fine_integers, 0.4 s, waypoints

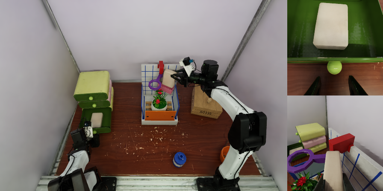R 494 -101 319, 47 86 -21, 88 -48 1, 22. L 249 368 41, 68 5 -73, 10 -100 3, 45. Camera -117 54 883, 63 2 -78, 1 -100 -1
49398,-10073,31908,-17598,-10518,-14250,2240,24855,36820,4092,-29085,-1542,-11514,4483

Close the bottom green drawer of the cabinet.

49672,-10100,31631,-17685,-10417,-14247,2122,29559,37780,5395,-28134,-1362,-12898,4465
